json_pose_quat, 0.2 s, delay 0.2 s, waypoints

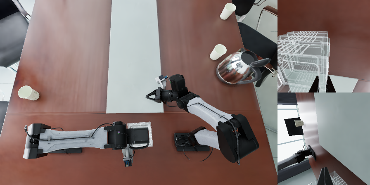R 225 -103 95, 9 87 -48, -8 -48 -88, 1. L 17 -5 130, 2 -11 -99, -6 99 -11, 12. Camera 4 -40 874, 30 -2 -95, -1 -100 1
{"right": {"position": [0.225, -0.103, 0.095], "rotation": [0.509, -0.859, 0.056, -0.020], "gripper": 0.001}, "left": {"position": [0.017, -0.005, 0.130], "rotation": [0.007, -0.031, 0.998, -0.056], "gripper": 0.012}}

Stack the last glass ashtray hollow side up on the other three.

{"right": {"position": [0.225, -0.103, 0.096], "rotation": [0.504, -0.862, 0.050, -0.021], "gripper": 0.000}, "left": {"position": [0.017, -0.004, 0.120], "rotation": [0.003, -0.037, 0.998, -0.049], "gripper": 0.000}}
